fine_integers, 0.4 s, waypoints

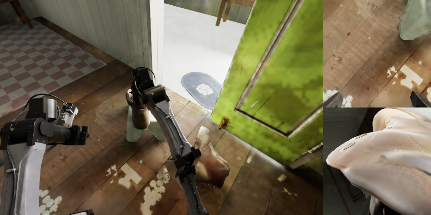R 505 51 358, 74 35 -57, -58 -11 -81, 16. L 276 274 322, 48 1 -88, 0 -100 -1, 92. Camera -47 -63 859, 67 -1 -75, 0 -100 1
50508,5083,35781,-17920,13345,-5471,1606,27569,27357,32231,-30322,44,-7775,9193

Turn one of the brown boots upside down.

50264,5017,35158,-18271,13282,-5440,0,27567,27354,32234,-30322,46,-7777,9195
